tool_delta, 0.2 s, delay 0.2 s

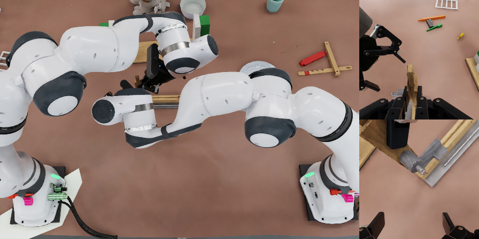R -226 1163 576, 3 88 48, 68 34 -65, 89. L -154 1089 639, -72 70 1, 0 -2 100, 15. Camera 1232, -1 91 41, 100 1 0

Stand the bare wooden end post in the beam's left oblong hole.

R500500500500500500500 L496501503500500500485
